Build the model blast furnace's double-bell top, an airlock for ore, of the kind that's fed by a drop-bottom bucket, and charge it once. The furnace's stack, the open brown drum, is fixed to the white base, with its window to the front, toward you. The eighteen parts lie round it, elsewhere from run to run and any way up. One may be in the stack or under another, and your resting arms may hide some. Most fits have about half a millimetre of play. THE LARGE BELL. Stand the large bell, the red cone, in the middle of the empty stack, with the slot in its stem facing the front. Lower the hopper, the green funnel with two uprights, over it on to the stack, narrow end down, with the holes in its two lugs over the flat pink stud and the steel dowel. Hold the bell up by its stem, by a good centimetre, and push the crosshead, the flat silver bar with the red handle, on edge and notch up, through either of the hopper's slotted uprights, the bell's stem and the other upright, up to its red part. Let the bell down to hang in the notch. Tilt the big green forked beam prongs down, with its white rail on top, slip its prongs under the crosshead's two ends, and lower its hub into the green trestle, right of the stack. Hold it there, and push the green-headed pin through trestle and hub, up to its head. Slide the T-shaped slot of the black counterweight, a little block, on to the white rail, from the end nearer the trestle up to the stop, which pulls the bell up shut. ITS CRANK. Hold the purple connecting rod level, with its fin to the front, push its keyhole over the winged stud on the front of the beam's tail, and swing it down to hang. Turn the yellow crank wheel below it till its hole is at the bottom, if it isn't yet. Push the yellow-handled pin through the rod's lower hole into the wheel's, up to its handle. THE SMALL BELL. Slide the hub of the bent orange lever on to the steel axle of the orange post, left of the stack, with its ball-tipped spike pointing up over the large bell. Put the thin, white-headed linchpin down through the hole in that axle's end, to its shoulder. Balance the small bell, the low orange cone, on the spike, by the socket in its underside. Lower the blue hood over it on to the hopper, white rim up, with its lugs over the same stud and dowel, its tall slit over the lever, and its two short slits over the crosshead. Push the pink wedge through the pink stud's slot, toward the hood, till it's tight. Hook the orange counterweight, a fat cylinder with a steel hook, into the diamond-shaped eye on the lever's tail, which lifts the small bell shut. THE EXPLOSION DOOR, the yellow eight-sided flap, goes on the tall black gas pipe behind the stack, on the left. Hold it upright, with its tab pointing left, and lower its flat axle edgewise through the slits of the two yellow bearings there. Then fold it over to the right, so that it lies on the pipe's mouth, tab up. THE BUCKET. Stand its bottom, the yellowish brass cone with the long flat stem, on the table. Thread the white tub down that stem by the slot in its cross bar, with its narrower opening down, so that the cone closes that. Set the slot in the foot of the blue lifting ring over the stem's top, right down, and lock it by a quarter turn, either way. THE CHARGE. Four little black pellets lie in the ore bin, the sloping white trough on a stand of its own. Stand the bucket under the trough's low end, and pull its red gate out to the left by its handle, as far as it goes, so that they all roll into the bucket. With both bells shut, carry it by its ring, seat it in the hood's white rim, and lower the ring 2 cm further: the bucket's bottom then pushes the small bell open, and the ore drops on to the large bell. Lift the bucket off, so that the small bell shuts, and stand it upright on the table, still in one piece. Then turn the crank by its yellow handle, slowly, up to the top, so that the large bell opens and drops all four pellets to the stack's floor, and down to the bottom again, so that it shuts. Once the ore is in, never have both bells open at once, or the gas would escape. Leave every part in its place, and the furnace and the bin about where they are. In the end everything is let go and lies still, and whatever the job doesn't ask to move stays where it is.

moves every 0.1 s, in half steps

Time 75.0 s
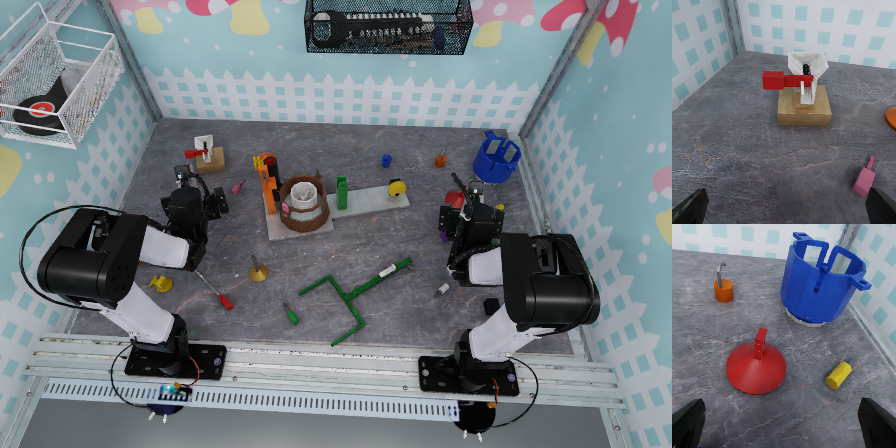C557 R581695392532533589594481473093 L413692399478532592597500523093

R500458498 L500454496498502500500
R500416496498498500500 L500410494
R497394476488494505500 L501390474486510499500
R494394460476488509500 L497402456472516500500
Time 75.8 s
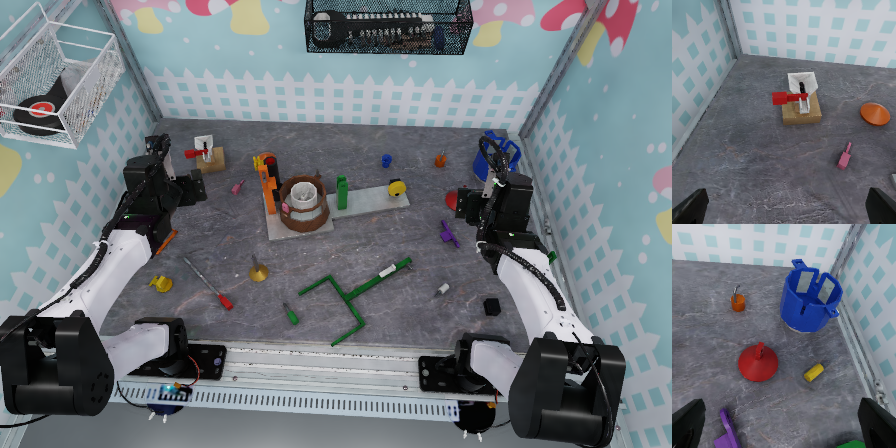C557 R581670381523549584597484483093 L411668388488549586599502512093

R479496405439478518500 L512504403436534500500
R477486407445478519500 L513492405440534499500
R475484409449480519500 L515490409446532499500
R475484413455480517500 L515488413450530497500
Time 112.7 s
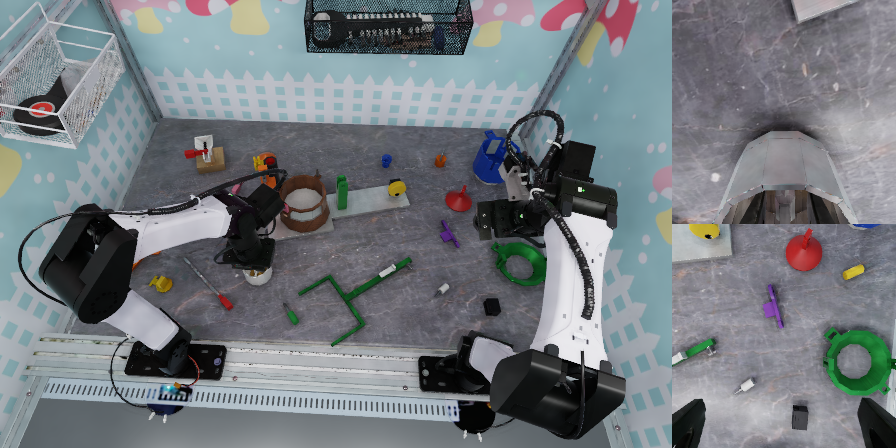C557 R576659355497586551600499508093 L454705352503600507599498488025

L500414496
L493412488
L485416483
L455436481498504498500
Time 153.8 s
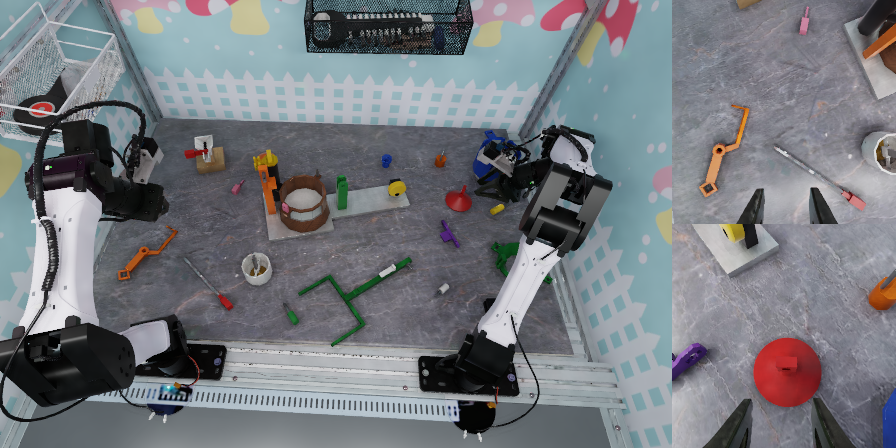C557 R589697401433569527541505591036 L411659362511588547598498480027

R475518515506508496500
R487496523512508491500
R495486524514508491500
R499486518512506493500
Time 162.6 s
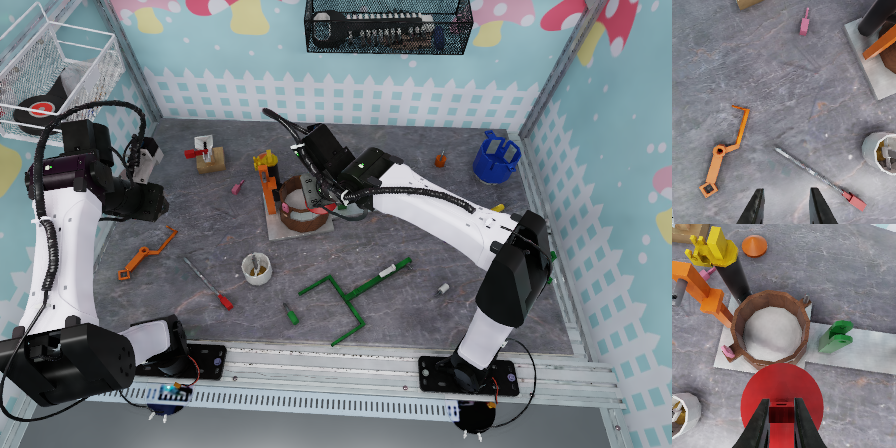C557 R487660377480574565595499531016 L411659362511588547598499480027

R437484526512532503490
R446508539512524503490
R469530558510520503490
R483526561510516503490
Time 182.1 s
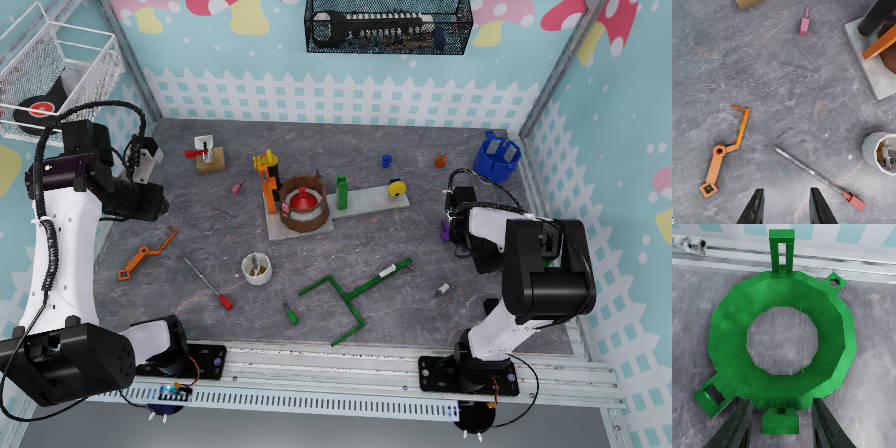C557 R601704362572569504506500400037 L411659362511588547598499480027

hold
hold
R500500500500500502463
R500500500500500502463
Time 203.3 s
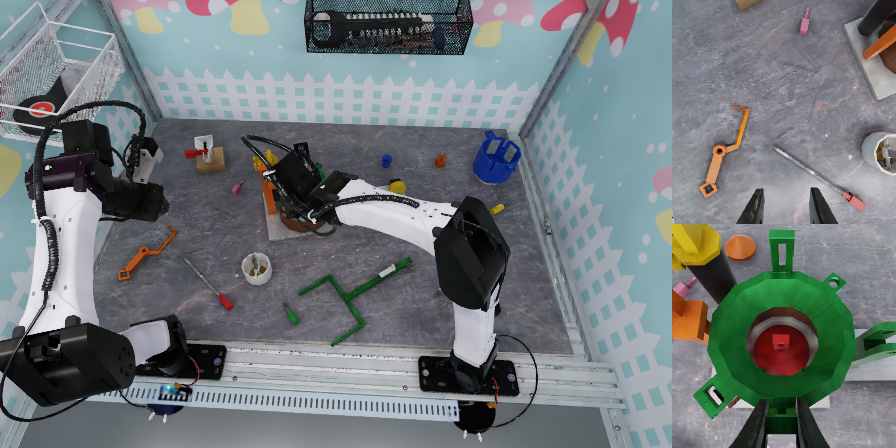C557 R479677384487570570598500519018 L411659362511588547598499480028

hold
hold
hold
R502504498
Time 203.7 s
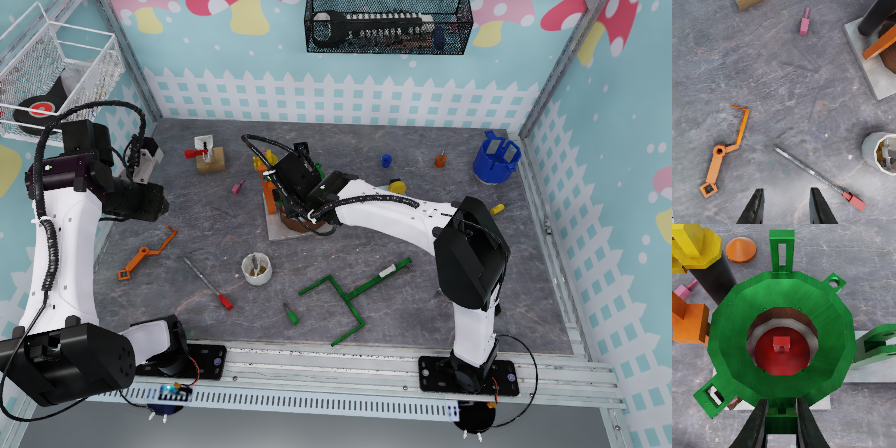C557 R479677384487570571598500518018 L411659362511588547598499480028

R502504498
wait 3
R500504498
R500510498
R500510500
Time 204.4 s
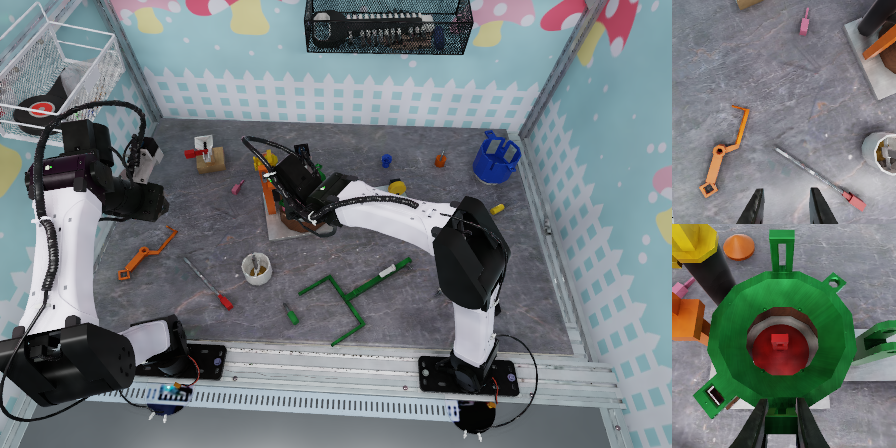C557 R479678384487570570598499518018 L411659362511588547598499480028

R500512500
R498512500
R498512500
R500514500
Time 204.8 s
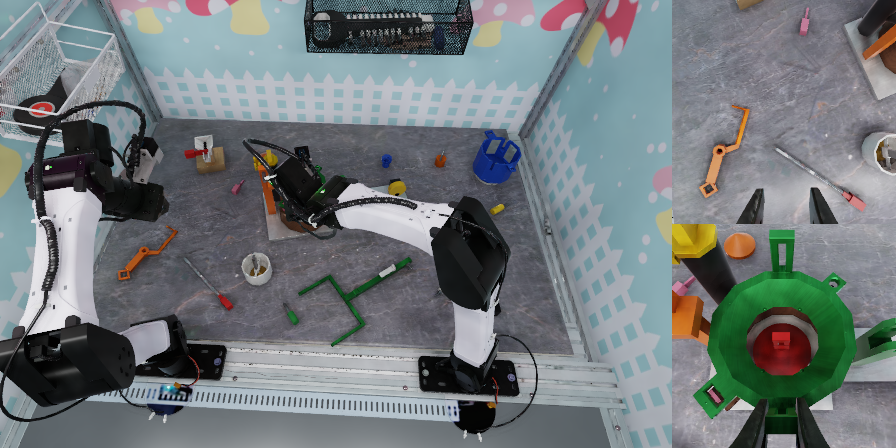C557 R479679384487569571598500518018 L411659362511588547598499480028

R502518500
R502518500
R500516498
R500516498
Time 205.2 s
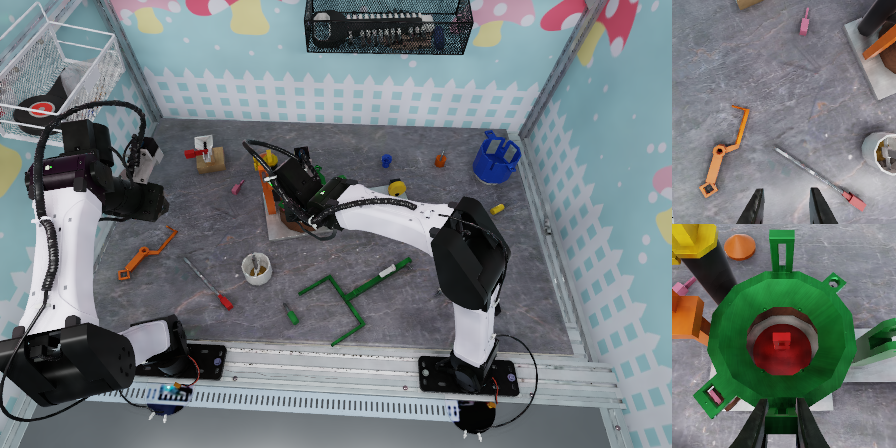C557 R479679384487569571598500518018 L411659362511588547598499480028

R500516498
R500516498
R500516498
R500516498
R500516498
R500516498
R500516498
R500516498
R500516498
R500516498
R500520498
R500522500
R500522500
R500522500
R500522498
R500522498
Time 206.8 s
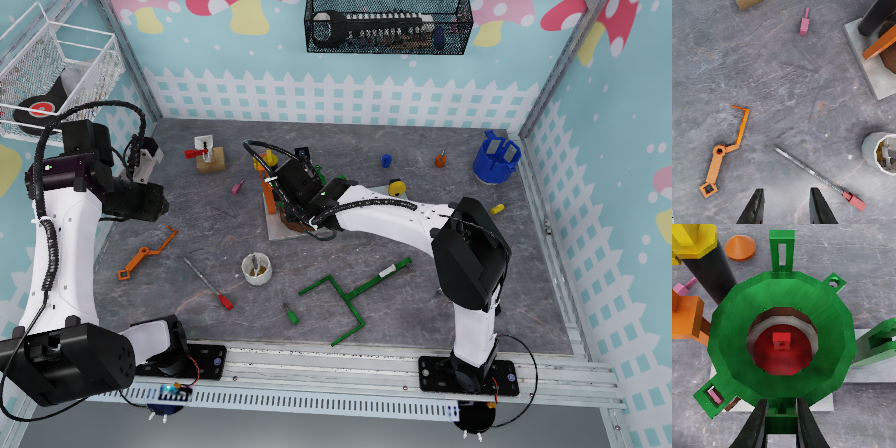C557 R479679384486568572598500518018 L411659362511588547598499480028

R500522500
R500522500
R500522498
R500522500
R500522500
R500522500
R500522500
R500522500
R500522500
R500514500
R500506500
R500498500498500498490
R500490500
R500484500500500500490
R500476500
R500476500
R500476500
R498476500
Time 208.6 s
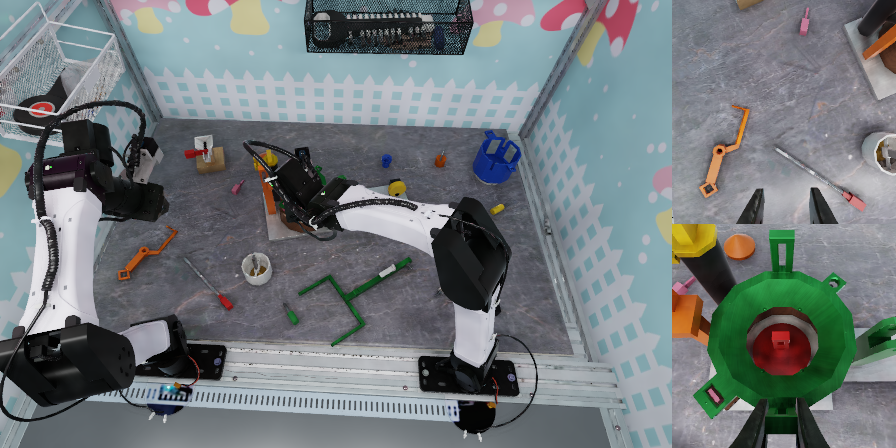C557 R479679384487569571598500518018 L411659362511588547598499480028

R498476502
R498480502
R500484502
R498484502
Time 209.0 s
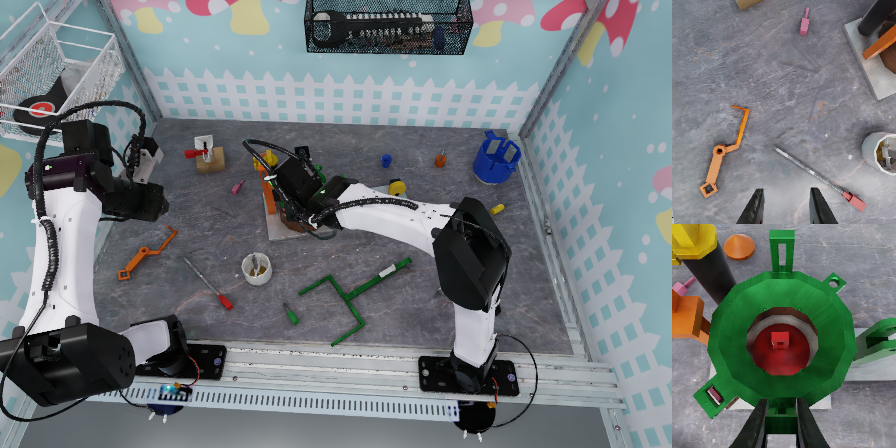C557 R479678384487569571598500518018 L411659362511588547598499480028

R498484502
R498484502
R498482502
R498482502
R498482502
R496482502
R498482502
R496484502
R498486502
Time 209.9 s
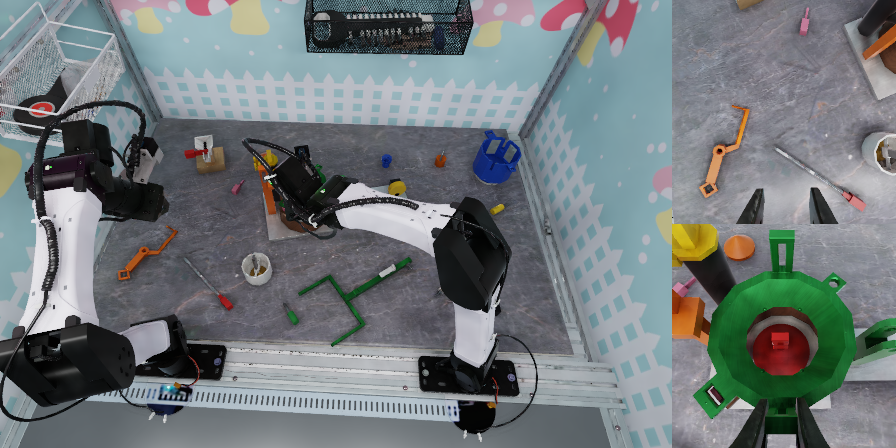C557 R479678384487569571598500518018 L411659362511588547598499480028

R498486502
R498486502
R498486502
R498486502
R498486502
R498486502
R498486502
R498488502
R500492500
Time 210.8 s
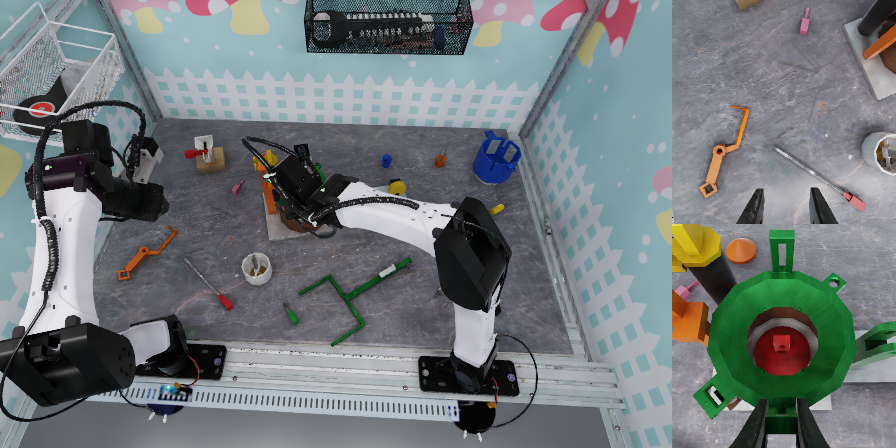C557 R479677384487569571598500518018 L411659362511588547598499480028

R500494500
R500494500
R500494500
R500494500
R500494500
R500494500
R500494500
R500494500
R500494500
R500494500
R498492500500500500490
R498488498498498498490
R498490498
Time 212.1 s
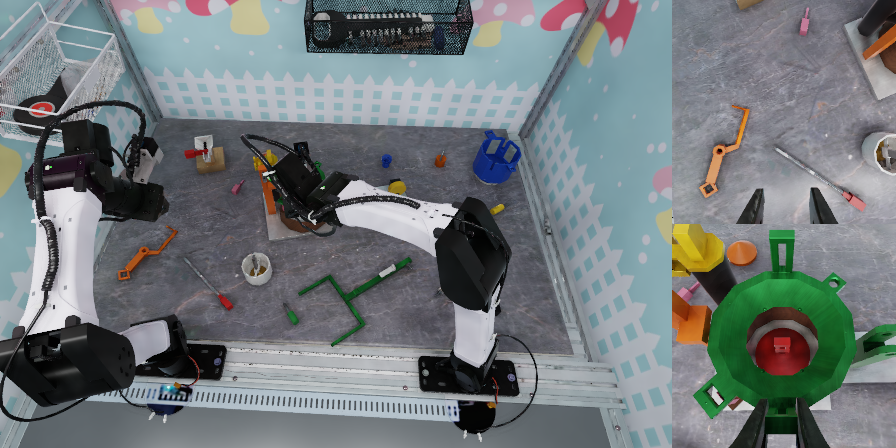C557 R479675384487569571598500518018 L411659362511588547598499480028

hold
R502506496
R502510496
R500508498
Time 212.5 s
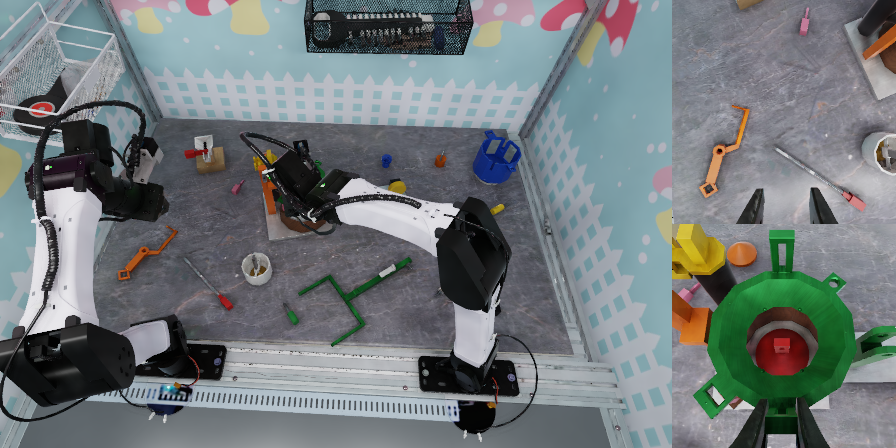C557 R479675384487569571598500518018 L411659362511588547598499480028

R498506498
R498506498
R498506500
R498506500
R498506498
R498506500
R498506500
R498506498
R498506500
R500510502
R502516504
R502518504
R502516504
R500518502
R500518500
R500518500
R500518500
R500518500
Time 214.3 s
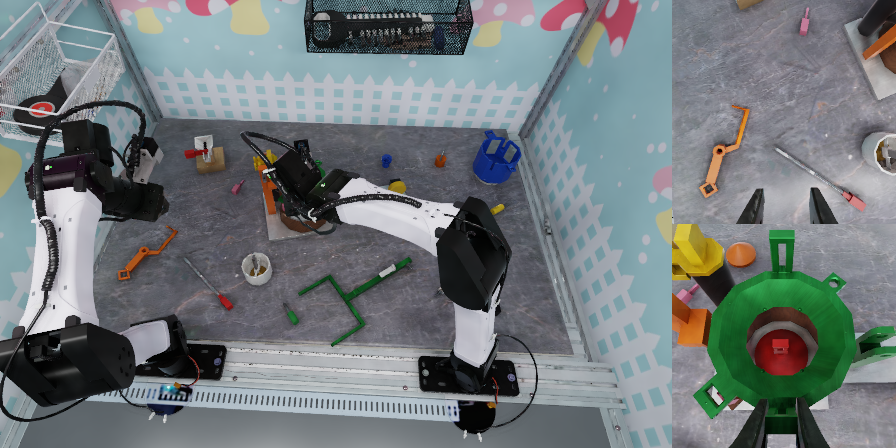C557 R479675384487569571598500518018 L411659362511588547598499480028

R500518500
R500518500
R502514500
R500510500
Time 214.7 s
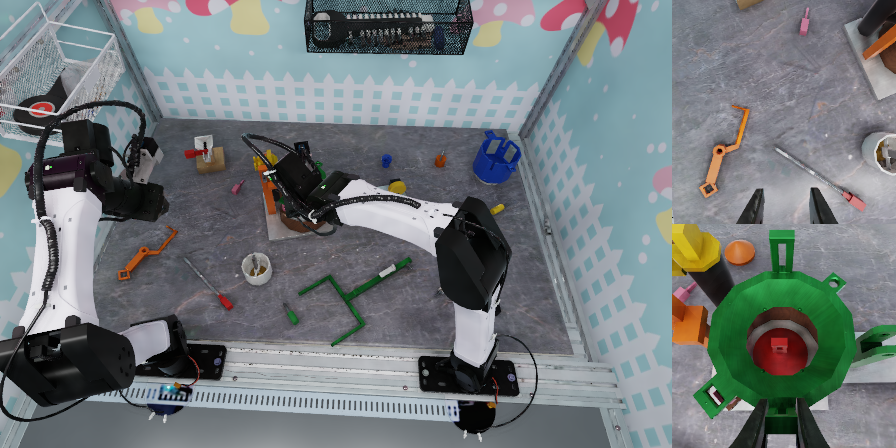C557 R479676384487569571598500518018 L411659362511588547598499480028

R498506500
R498508498
R498508498
R498508498
R498508498
R500508498
R500508498
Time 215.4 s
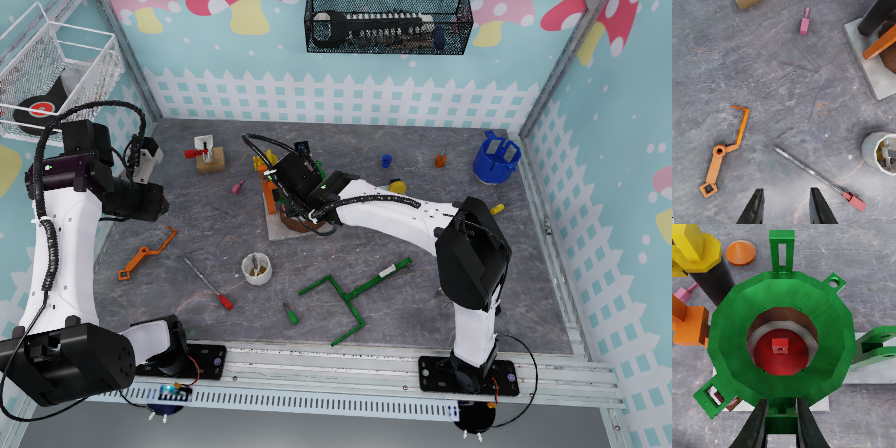C557 R479676384487569571598500518018 L411659362511588547598499480028

R500506498
R500504500
R500504500
R500504500
R500504500
R500504500
R500504500
R500504500
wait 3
R496506496
R492508492
R492506492
R494506494
R496506496
R496506496
R496506496
R496506496
R496506496
R496506496
R496506496
R496506496
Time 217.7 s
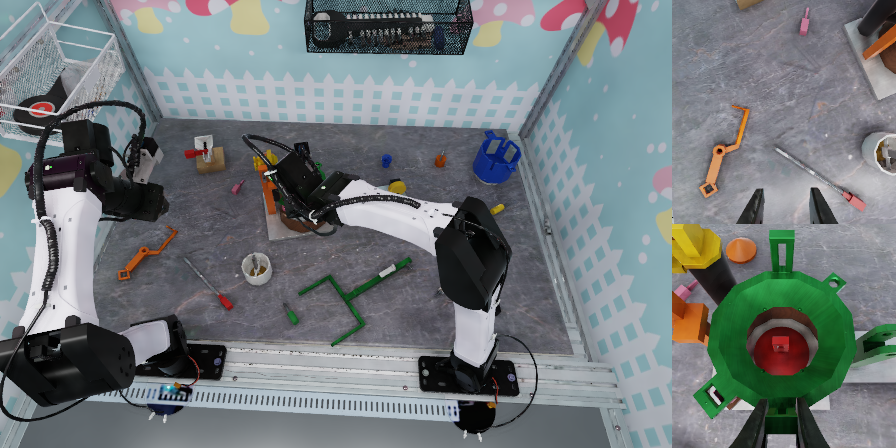C557 R479676384486569571598500519018 L411659362511588547598499480028

R496506496
R498506498
hold
hold
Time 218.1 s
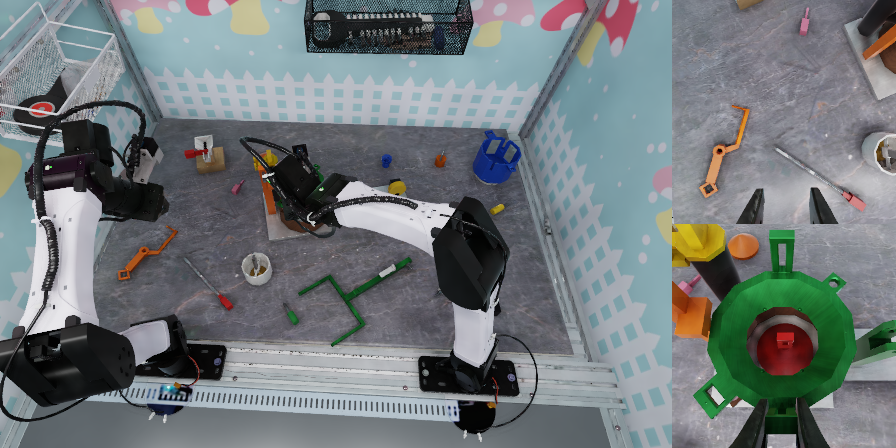C557 R478677383487570570598500519018 L411659362511588547598499480028

R502498502
R504498504
R504498502
R502498502
R502498502
R502498502
R504498504
R504498502
R502498502
R502498502
R502498502
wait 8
R502504502
R502510502
R502516504
R504520504
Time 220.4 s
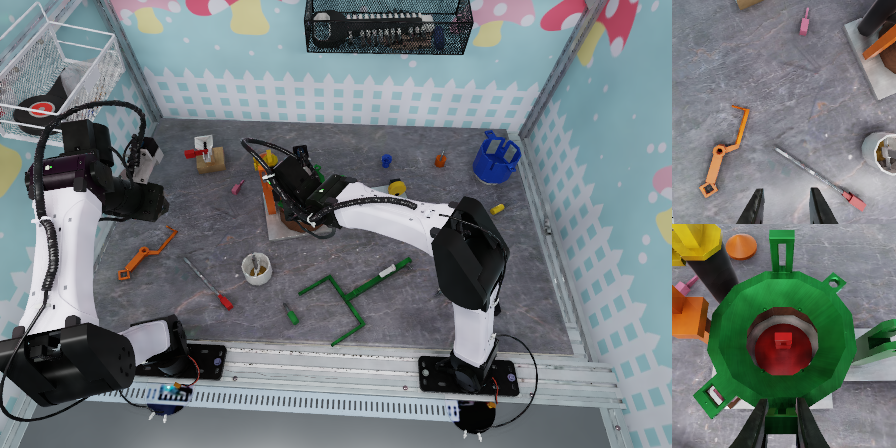C557 R479678384487569571598500518018 L411659362511588547598499480028

R504520504
R502522504
R502518504
R500512504
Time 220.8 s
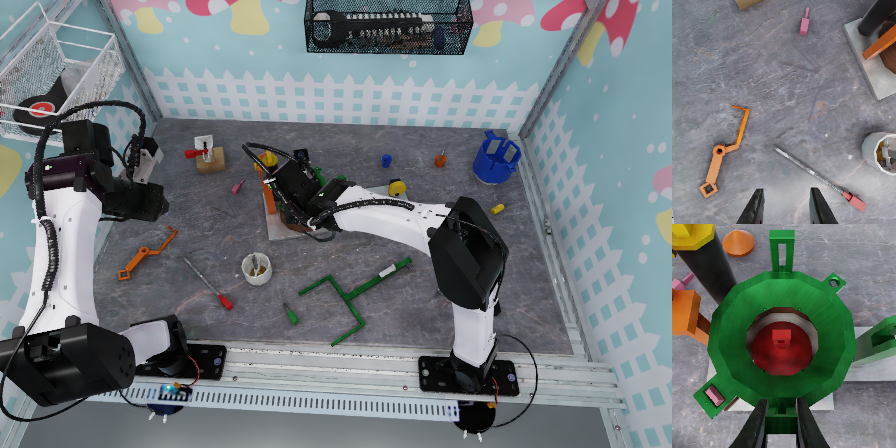C557 R479681384487569571598499518018 L411659362511588547598499480028

R500506502
R500506502
R500506502
R500506502
R500506502
R500506502
R500506500
R500506500
R500506500
R500504500
R500504500
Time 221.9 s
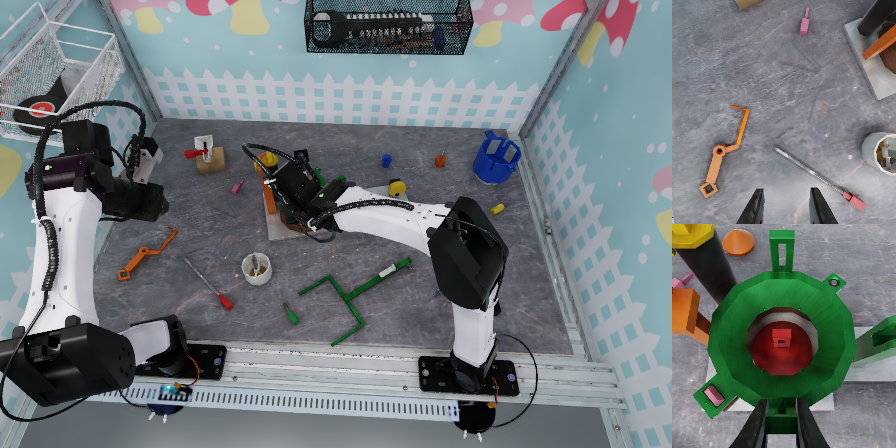C557 R479681384487569571598499518018 L411659362511588547598499480028

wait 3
R500510500
R500516502
R500516502
R500518502
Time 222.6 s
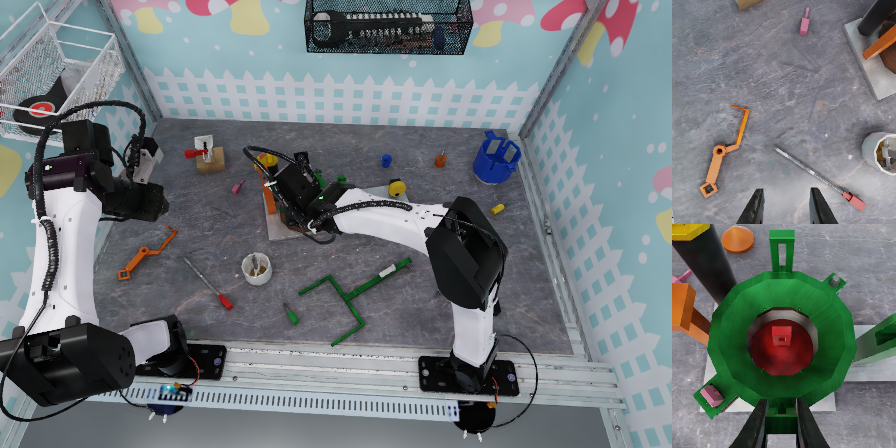C557 R479683384487569571598499518018 L411659362511588547598499480028

R500518502
R500516502
R500512500
R500506502
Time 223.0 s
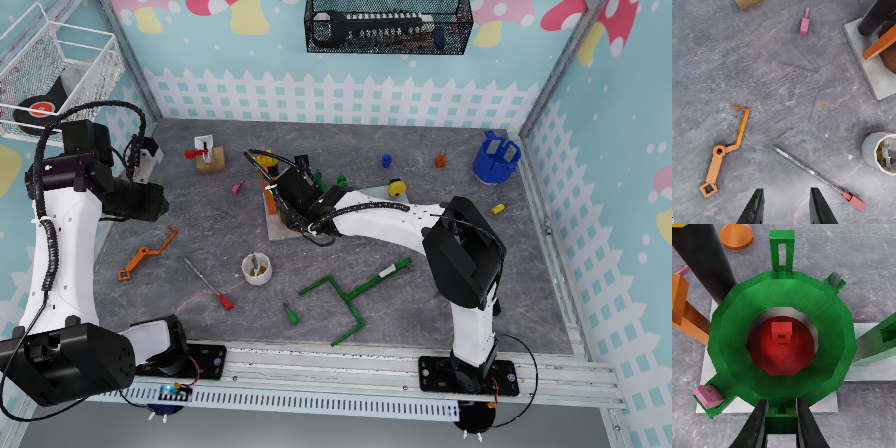C557 R479685384487569571598499518018 L411659362511588547598499480028

hold
hold
hold
R500504500
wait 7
R500504500498500502528
R500504500498500502528
R500504500498500500523
